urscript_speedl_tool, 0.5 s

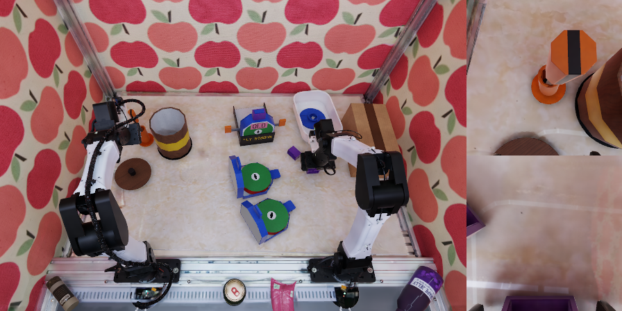R 317 944 516, -2 98 18, 100 0 8, 75. L -344 779 553, -8 75 66, 99 0 12, 58. Camera 963, 1 86 51, 100 -1 0

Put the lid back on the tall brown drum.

speedl(in_tool([-0.004, 0.000, -0.001, -0.01, -0.02, -0.01]), a=5) # right
rq_move(52) # right
speedl(in_tool([-0.191, -0.038, -0.023, 0.14, -0.06, -0.18]), a=5) # left
rq_move(96) # left
